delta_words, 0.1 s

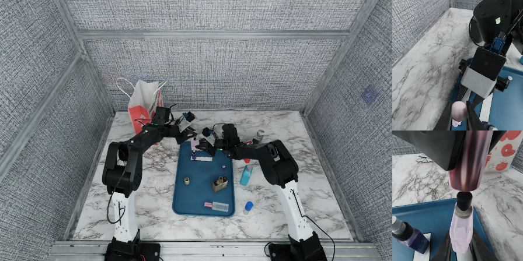R 1 849 594, -92 32 23, 24 -1 97, 22. L -18 758 597, 82 50 29, 33 1 -94, 18. Camera 896, -1 78 63, 100 1 0

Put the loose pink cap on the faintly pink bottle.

R right 0 tipaway 0 close 22 L left 1 down 12 tipaway 0 close 18
